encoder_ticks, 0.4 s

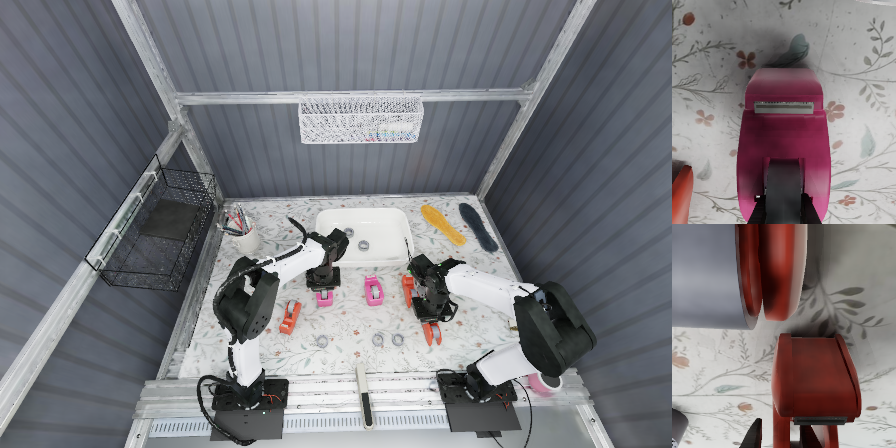R joints 26 87 46 -56 -2 23, 178 -206 39, -13 -1 -99, 6 -100 0, 21. L joints -35 107 79 -59 -1 -37, 282 106 60, 0 0 -100, 2 -100 0, 18. Camera -121 66 886, 63 0 -77, -2 -100 -1
2349,3033,2576,1412,2024,2305,21,1644,3271,2943,1373,2041,1623,18

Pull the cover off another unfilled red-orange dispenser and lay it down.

2349,3033,2576,1412,2024,2305,0,1644,3269,2946,1368,2041,1622,34
